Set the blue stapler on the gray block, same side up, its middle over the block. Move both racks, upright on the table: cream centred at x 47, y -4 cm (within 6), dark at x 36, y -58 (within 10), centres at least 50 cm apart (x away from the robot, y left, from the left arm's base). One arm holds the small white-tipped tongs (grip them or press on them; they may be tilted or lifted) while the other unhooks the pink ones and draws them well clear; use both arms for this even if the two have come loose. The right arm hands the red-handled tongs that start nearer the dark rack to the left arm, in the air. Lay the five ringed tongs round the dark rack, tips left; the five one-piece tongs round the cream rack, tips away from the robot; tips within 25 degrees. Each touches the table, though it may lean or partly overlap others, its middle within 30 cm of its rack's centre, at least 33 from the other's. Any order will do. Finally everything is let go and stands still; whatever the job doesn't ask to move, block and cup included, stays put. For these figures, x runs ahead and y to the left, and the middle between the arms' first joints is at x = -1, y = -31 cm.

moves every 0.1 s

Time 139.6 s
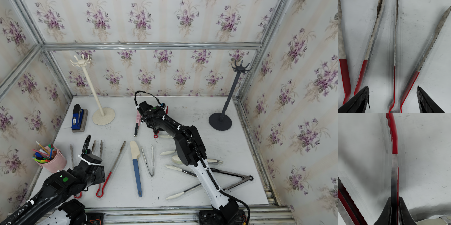C549 R494714406519587545595496468008 L418702330493585552597494522069

R504450510508484506492 L493473539513504503500
R503451511508482506492 L494469548516505502500
R498454512509487506492 L500472539514506501500
R498455512510486506492 L502470542516507500500
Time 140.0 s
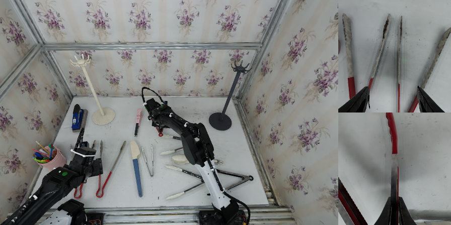C549 R499711407511588545598497482008 L414698339489581558597497522069

R499456510510485506492 L502469545517507500500
R503455508509482506492 L498466552519505500500
R500453511510487507492 L501469542516505500500
R500451513512486507492 L502465544517506500500
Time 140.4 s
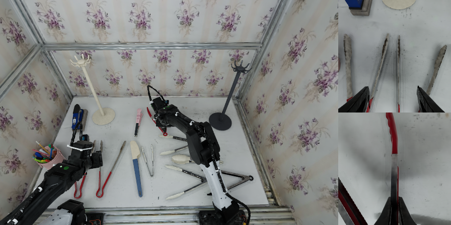C549 R502710409503589545600499497008 L412696349490575566598497519069

R499453512512485507492 L501463547519506500500
R501455510511482506492 L498459554521505500500
R499455510511487506492 L500464543518505499500
R499455512511486506492 L500461544519505500500
